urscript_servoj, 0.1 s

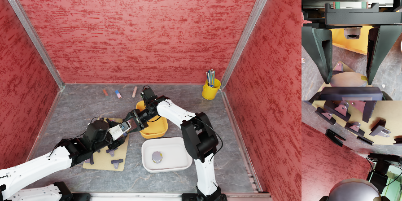R joints 32 117 90 -41 -56 89, 305 50 153, -26 81 -53, -77 -51 -39, 50. L joints -44 66 39 -7 -7 26, 271 73 174, 67 -48 -57, -73 -52 -43, 59. Camera -128 -62 888, 63 0 -77, 0 -100 0
servoj([0.5620, 2.0394, 1.5775, -0.7214, -0.9829, 1.5525]) # right
rq_move(115) # right
servoj([-0.7606, 1.1568, 0.6767, -0.1230, -0.1186, 0.4606]) # left
rq_move(91) # left

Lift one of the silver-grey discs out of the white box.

servoj([0.5787, 2.0359, 1.5937, -0.7377, -1.0319, 1.5537]) # right
rq_move(134) # right
servoj([-0.7577, 1.1640, 0.6719, -0.1331, -0.1368, 0.4595]) # left
rq_move(207) # left
